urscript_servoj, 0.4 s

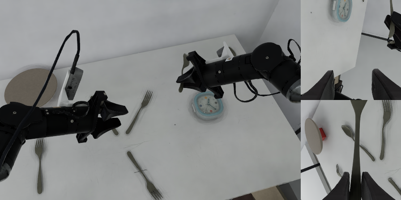R joints 4 88 -69 49 51 19, 372 -136 229, 43 61 -66, -44 -50 -75, 10. L joints -14 87 -66 -65 62 -4, 301 47 247, 15 -83 -53, 19 -50 85, 35. Camera 13 44 770, 51 -13 -85, -25 -97 0
servoj([0.0774, 1.5436, -1.2017, 0.8628, 0.8868, 0.3287]) # right
rq_move(226) # right
servoj([-0.2372, 1.5112, -1.1528, -1.1281, 1.0791, -0.0698]) # left
rq_move(155) # left

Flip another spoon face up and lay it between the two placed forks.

servoj([0.1541, 1.5276, -1.1487, 1.1244, 0.8835, 0.3923]) # right
rq_move(255) # right
servoj([-0.2000, 1.5156, -1.1230, -1.2793, 1.0630, -0.2241]) # left
